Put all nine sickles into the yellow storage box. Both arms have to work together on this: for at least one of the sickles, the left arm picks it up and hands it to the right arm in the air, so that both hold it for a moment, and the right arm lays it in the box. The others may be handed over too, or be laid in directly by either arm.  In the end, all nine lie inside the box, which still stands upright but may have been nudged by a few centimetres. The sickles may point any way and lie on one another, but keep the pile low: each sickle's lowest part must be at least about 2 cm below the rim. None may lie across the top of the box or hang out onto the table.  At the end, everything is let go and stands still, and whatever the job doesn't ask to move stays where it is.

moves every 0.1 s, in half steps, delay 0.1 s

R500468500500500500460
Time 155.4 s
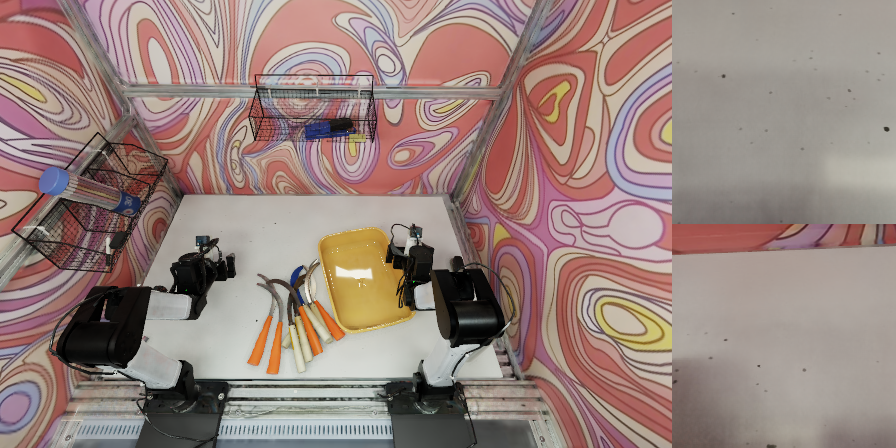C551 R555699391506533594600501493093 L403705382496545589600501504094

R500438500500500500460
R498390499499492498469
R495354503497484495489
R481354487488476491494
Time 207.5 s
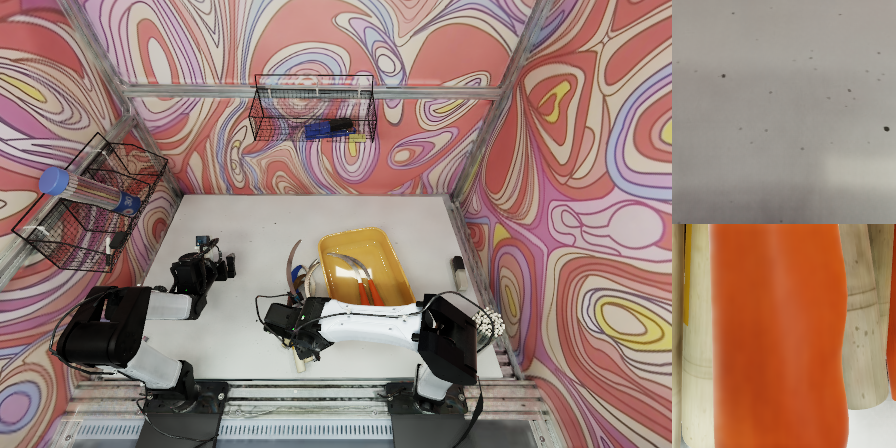C551 R484701312500598520589491545029 L403705382496545589600501504094

R510494501
R505494503
R501494504
R499494504
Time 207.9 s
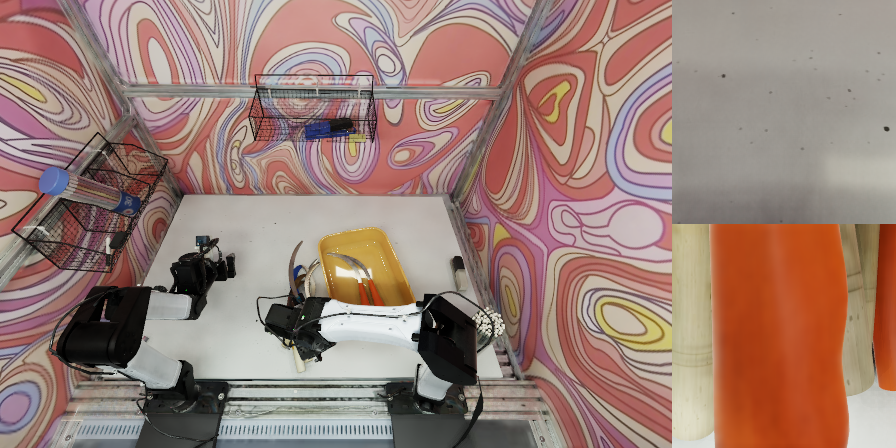C551 R486702312502598519589489545029 L403705382496545589600501504094

R497494505
R497494503
R497496503
hold
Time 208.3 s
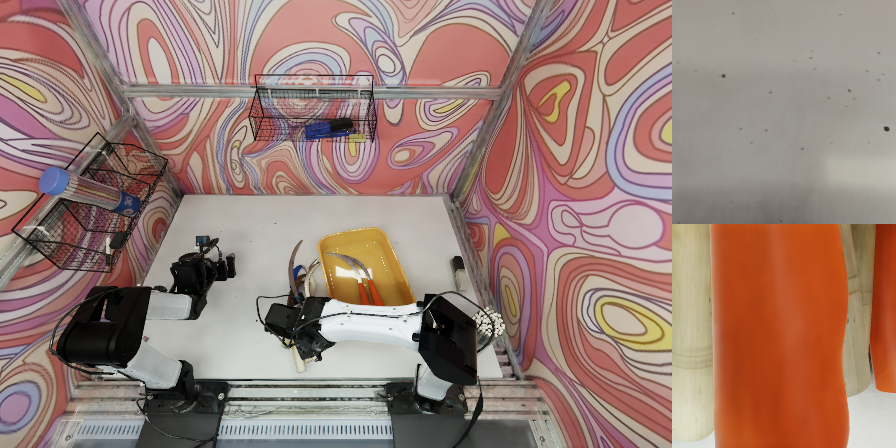C551 R486701312502598520589489545029 L403705382496545589600501504094

hold
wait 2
R518482509498502501490
R539464518498506501490
R561452529493510502490
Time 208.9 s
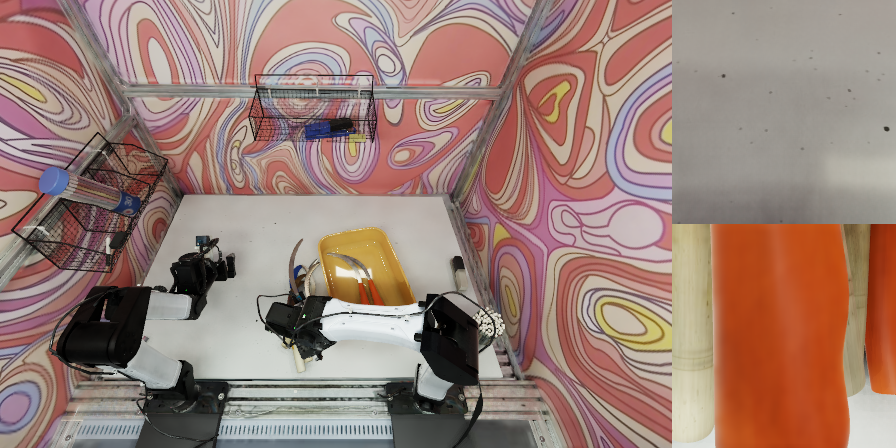C551 R487700313501598521589489544029 L403705382496545589600501504094

R573452528491510502490
R573462521488510499490
R574478516484508498490
R579492515480508497490
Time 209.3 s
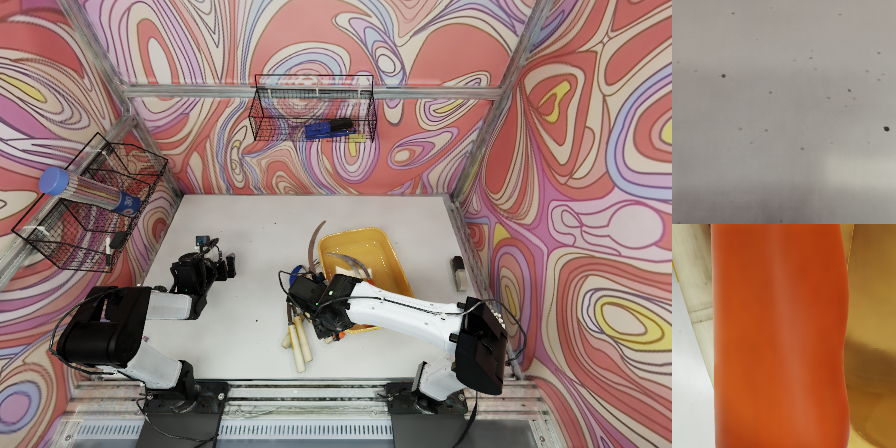C551 R497690321500598521593492536029 L403705382496545589600501504094

R578500517480508499490
R581508515480508499490
R580518511478508498490
R576522510477506500490
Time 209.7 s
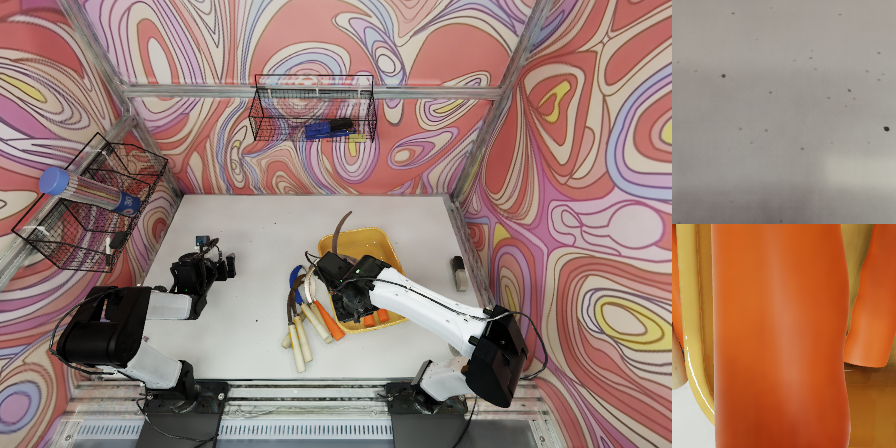C551 R510687327501599517596494527029 L403705382496545589600501504094

R576522512479506501490
R573520513481504503490
R569520514482502504490
R565534513482500504490
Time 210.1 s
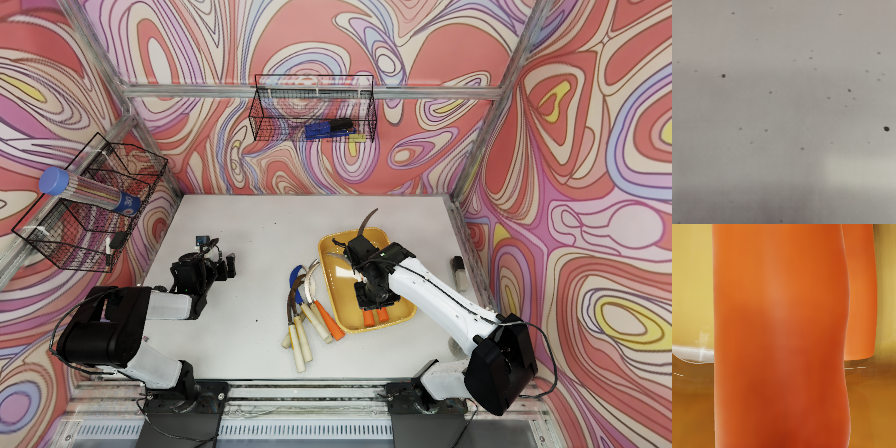C551 R524688333503599511598495518029 L403705382496545589600501504094

R561548512484496504490
R551556511486494507490
R527574507490492508490
R503590505494490509490
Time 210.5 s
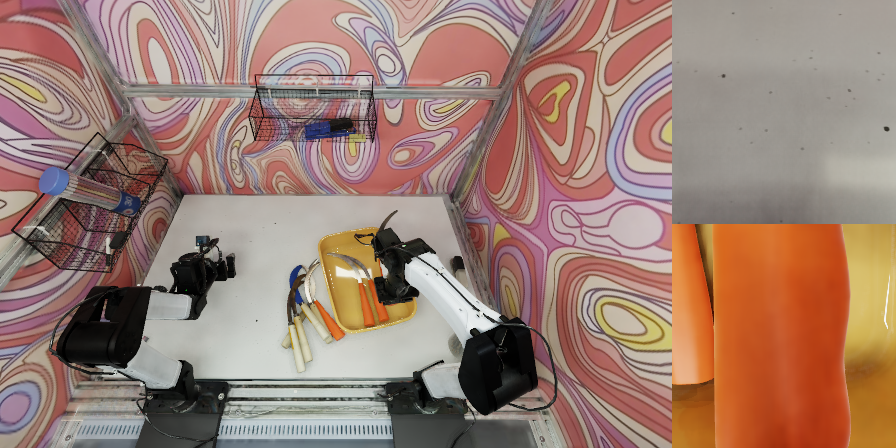C551 R536692336504600506599495514029 L403705382496545589600501504094

R491598502494490507490
R486576505496494507490
R483564508498496508490
R484556506500498508490
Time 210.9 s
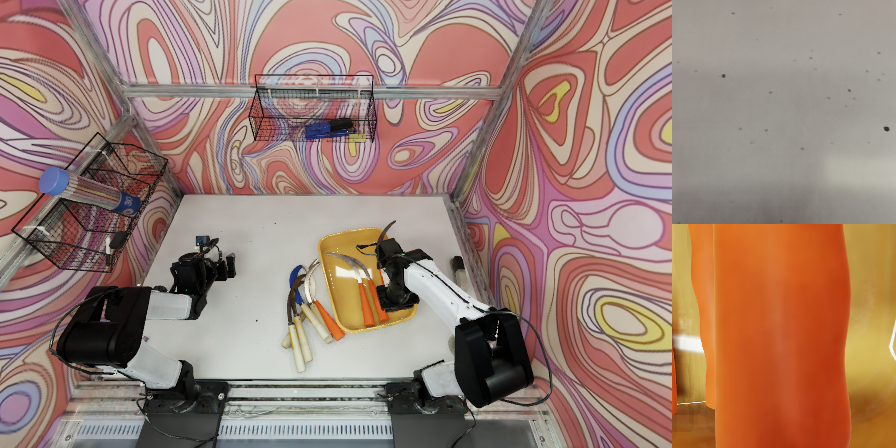C551 R538703336504600505598496518029 L403705382496545589600501504094

R488560499496498507490
R489556495494498507490
R488548497494498507490
R489544495494500507490
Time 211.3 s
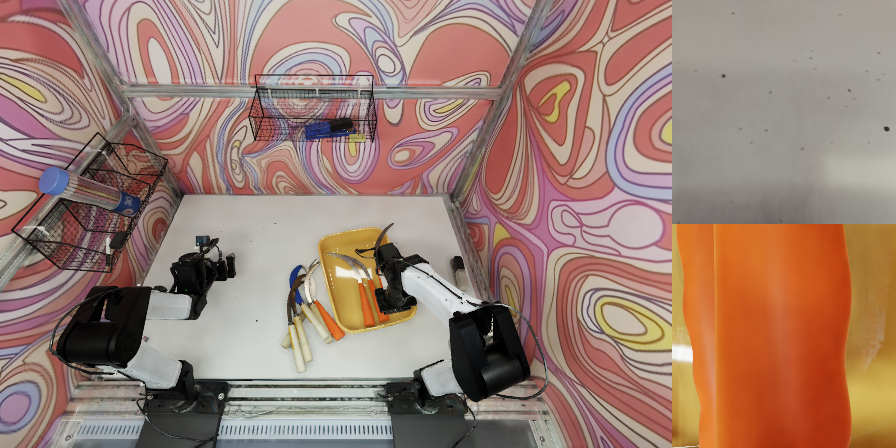C551 R538709337503600506598496519029 L403705382496545589600501504094

R489542493494500507490
R490542489492500506490
R490540489492500506490
R491538487492500506490
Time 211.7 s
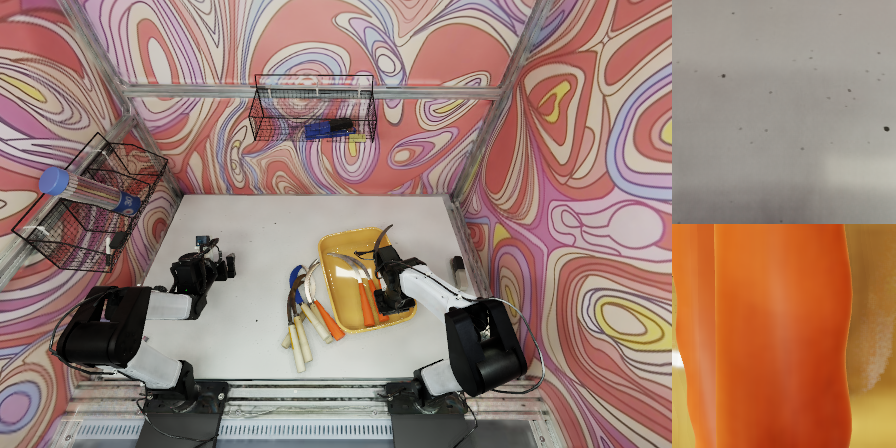C551 R537712338503600507598496519029 L403705382496545589600501504094

R491532487492500506490
R491528485492500506490
R491524485490500506490
R492524483490500506490
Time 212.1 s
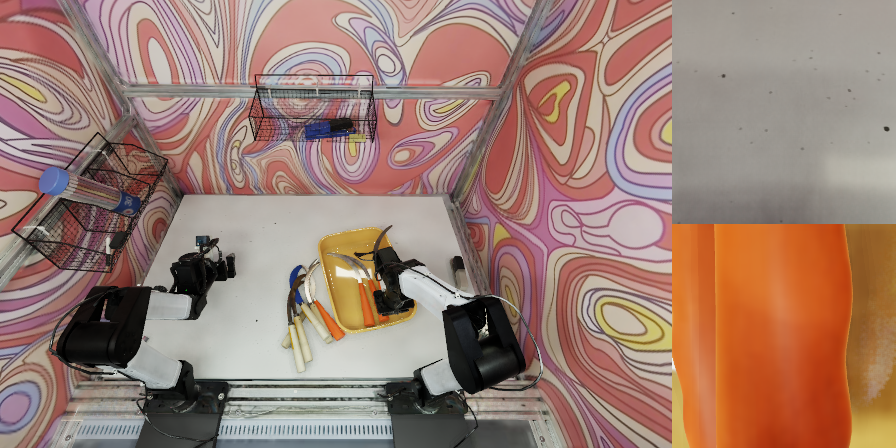C551 R537714339503600508598496519029 L403705382496545589600501504094

R492524483490500506490
R492524483490500506490
R493520486490500506490
R494512490495500505490
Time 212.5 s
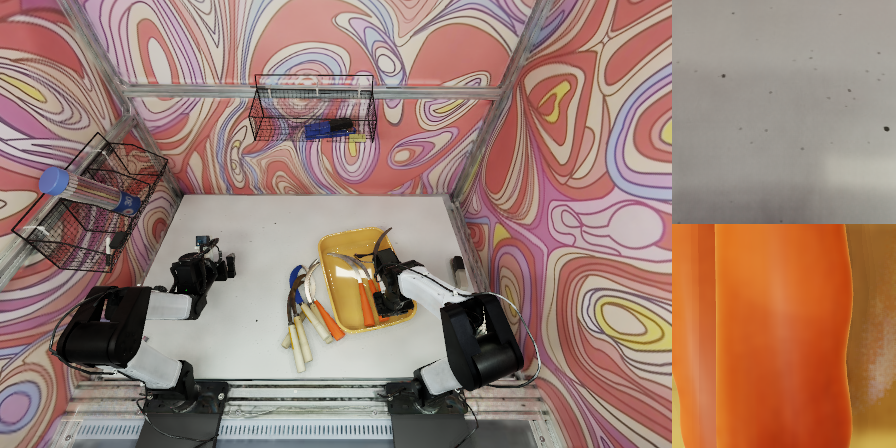C551 R537716337502600505598497519029 L403705382496545589600501504094

R497504497
hold
hold
hold
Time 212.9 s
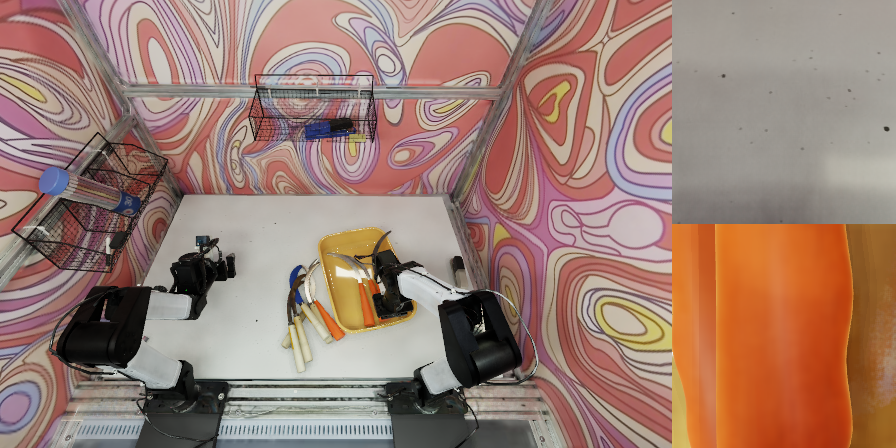C551 R536717337500600503598499519029 L403705382496545589600501504094

hold
R500498500501500498514
R500500500501500498513
R500500500501500498511
R500498500
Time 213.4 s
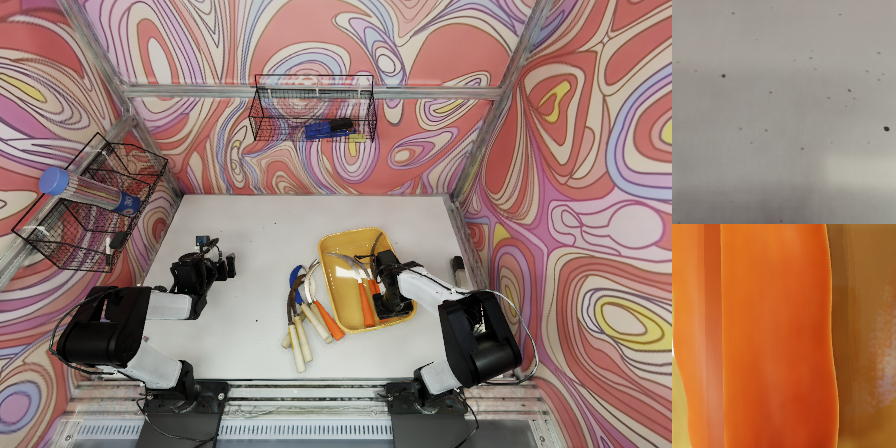C551 R536717337500600503598499519039 L403705382496545589600501504094

hold
hold
R501472498
R500444500
R499404502
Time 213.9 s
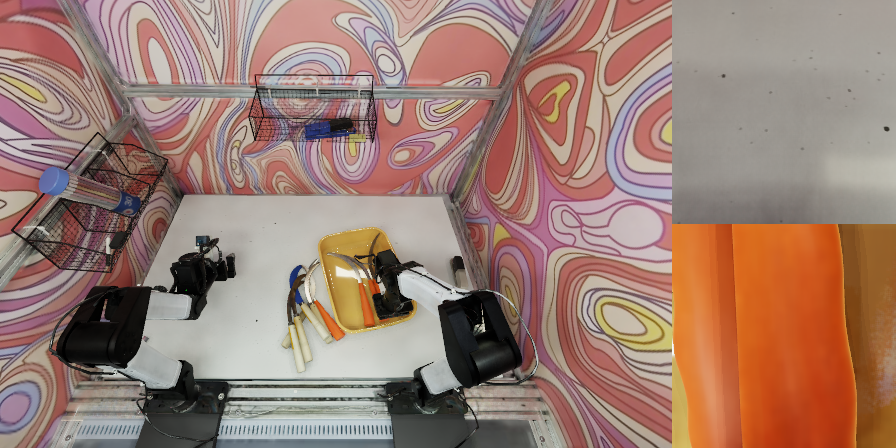C551 R536716337500600503598499519039 L403705382496545589600501504094

R499376504
R491368494500500500500
R485372477496498499500
R455396459494494498500
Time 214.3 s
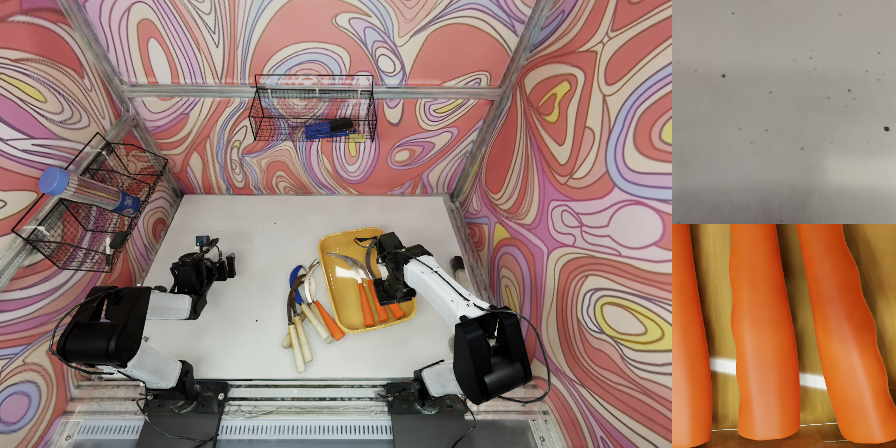C551 R534698341498600509598500519039 L403705382496545589600501504094

R430414450494494500500
R418444449496496501500
R421466456498502501500
R428482466500504500500
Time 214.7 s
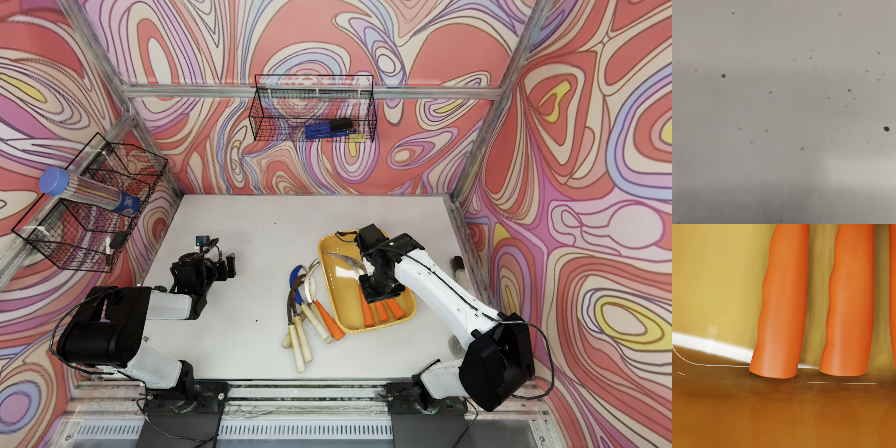C551 R522685335496600509596502527039 L403705382496545589600501504094

R427488472502506501500
R423488479504504501500
R425486486506504502500
R422486490508504502500
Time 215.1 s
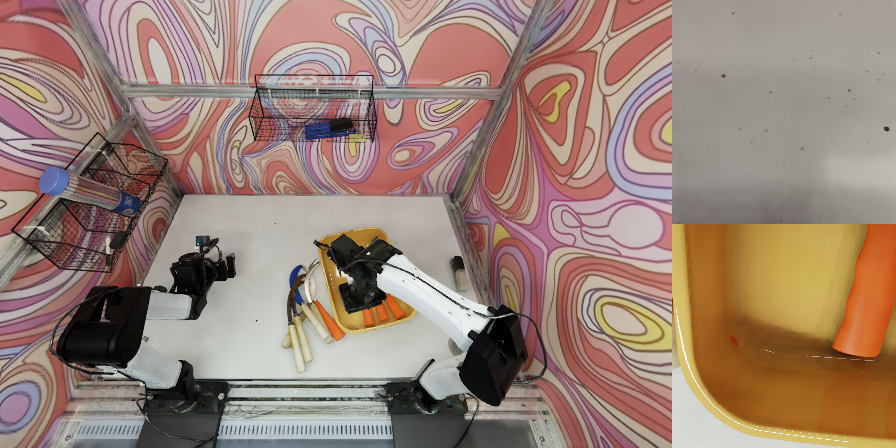C551 R510684328495600507595503531039 L403705382496545589600501504094

R418486491510504503500
R420486491510504503500
R415486492511504505500
R417486494511504505500
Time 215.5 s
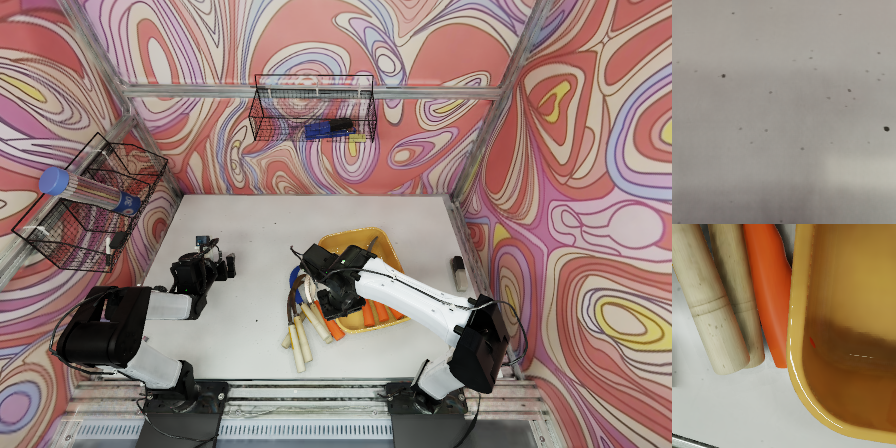C551 R497683324494599508594503534039 L403705382496545589600501504094

R421486494511504505500
R442490499510504503500
R452490502508506502500
R458490503508506502500
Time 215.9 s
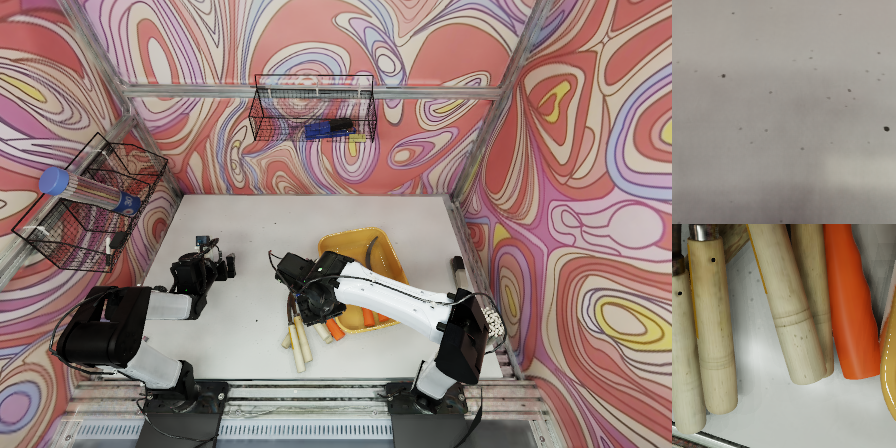C551 R486682322492599511593504535039 L403705382496545589600501504094

R458490503508504502500
R463492500506502500500
R468494502506502500500
R474494504506504500500
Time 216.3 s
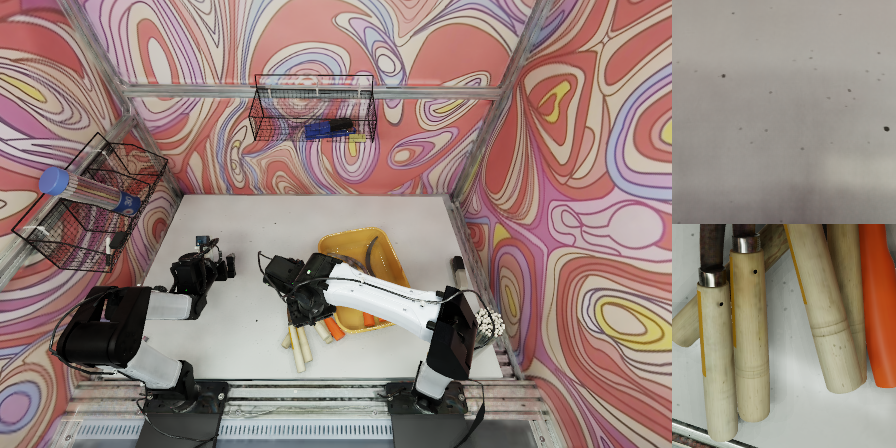C551 R480681321491599512593505535039 L403705382496545589600501504094

R479494501504504499500
R479494503506504500500
R479494503
R483496502
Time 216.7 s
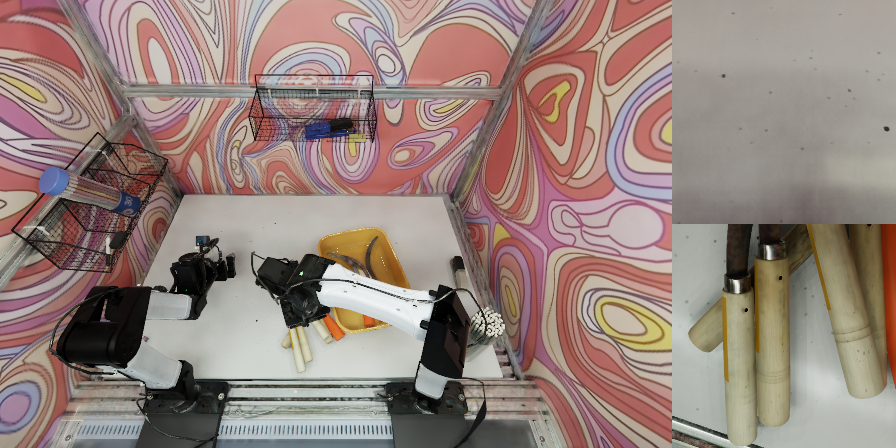C551 R477681320490599512593505535039 L403705382496545589600501504094

R486496505
R492496506
R496496507
R497496505
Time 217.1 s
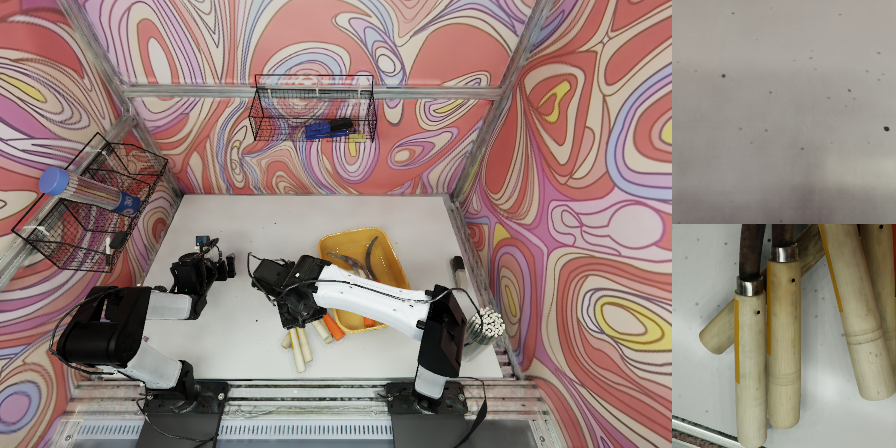C551 R476681320490599513594505535039 L403705382496545589600501504094

R497496505
R497496505
R497498505
hold
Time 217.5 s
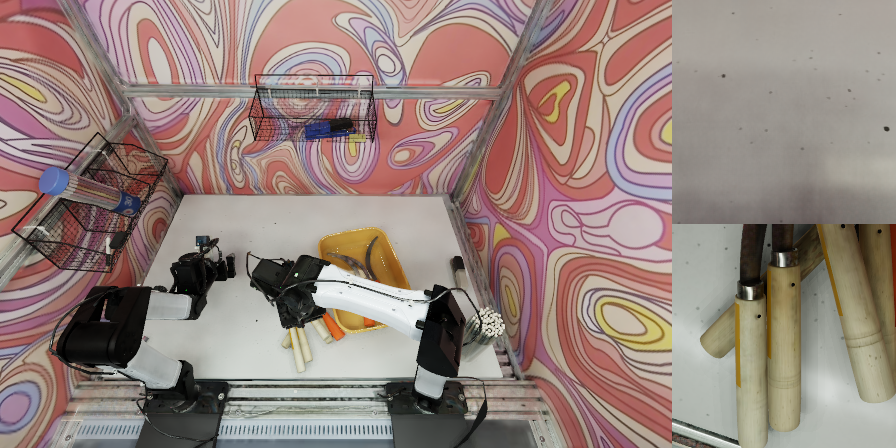C551 R475680320490599514594504534039 L403705382496545589600501504094

hold
hold
hold
hold
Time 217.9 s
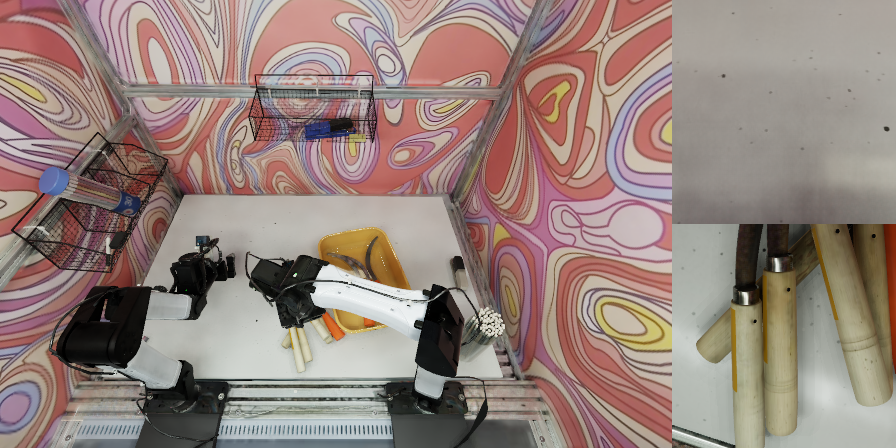C551 R475680321491598515594503534039 L403705382496545589600501504094

R498526506499498504486
R499554512497496510486
R499582518496496514491
R496584524496494522500
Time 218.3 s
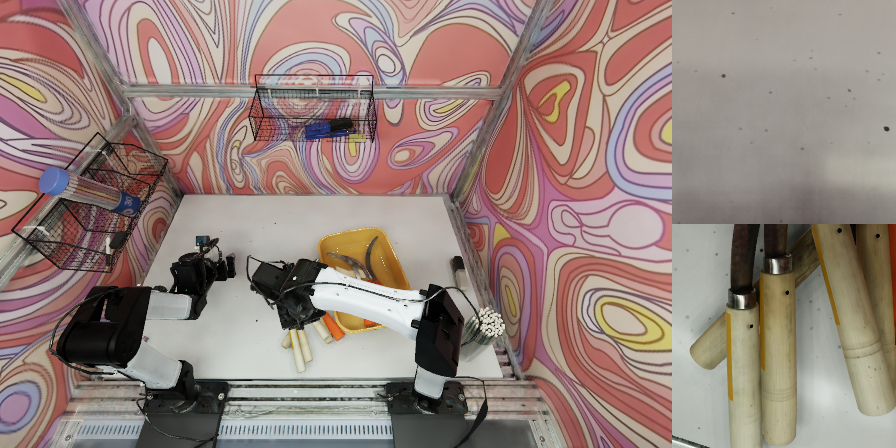C551 R476686321493599514594502534027 L403705382496545589600501504094

R485564527498494531500
R475532522502492532500
R468518518503492528500
R467514514502492523500
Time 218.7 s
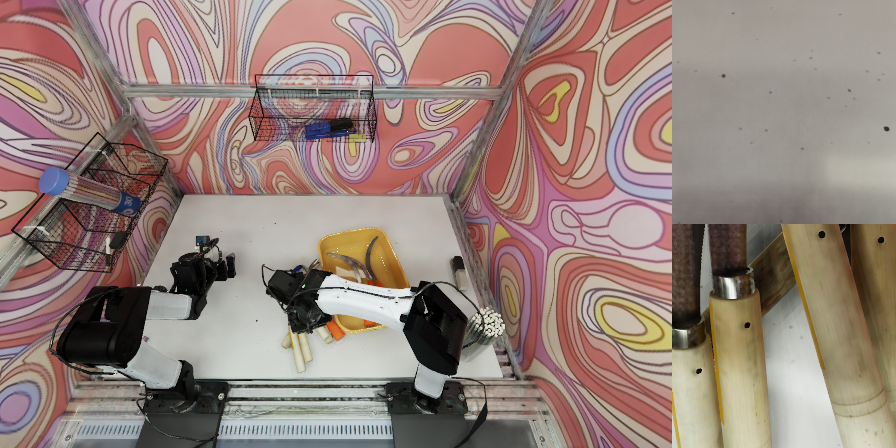C551 R478700324489599512594507534027 L403705382496545589600501504094

R474520512501494519500
R485526509499496512500
R488526507499496510500
R490528506498496508500
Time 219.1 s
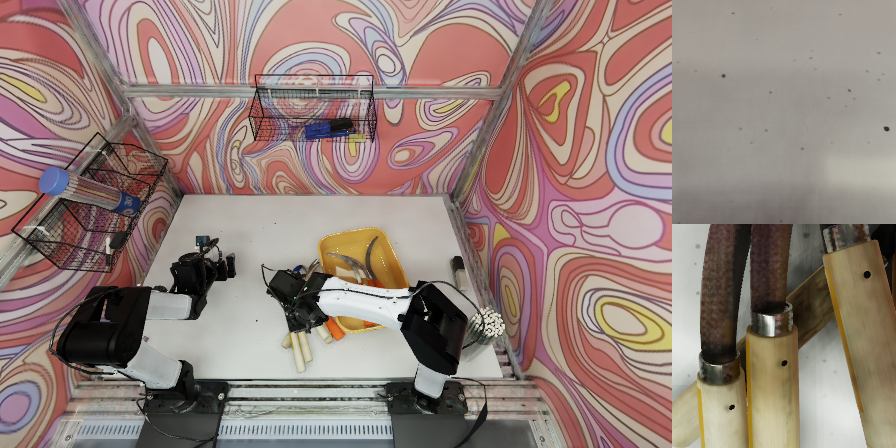C551 R474702325482597513593512535027 L403705382496545589600501504094

R495530505497496505500
R495528505497496505500
R497528505497496505500
R497526503497496505500
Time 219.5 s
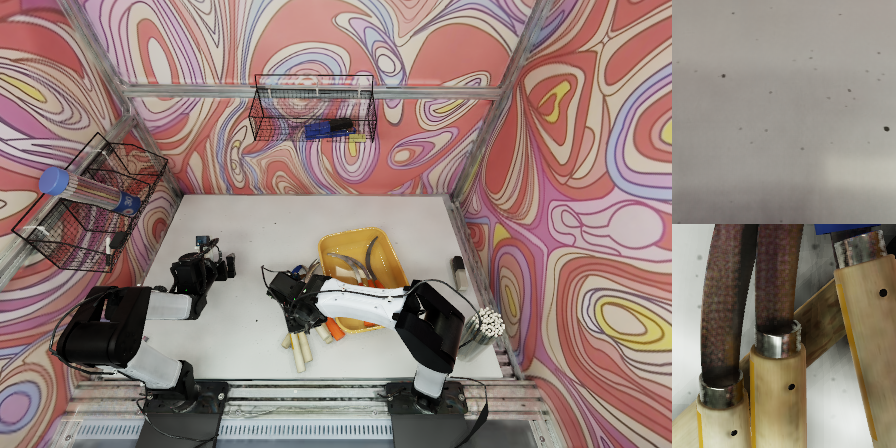C551 R473705326481597514593513535027 L403705382496545589600501504094

R499520502497496503500
R499516502497496503500
R500512500497496503500
R502512501
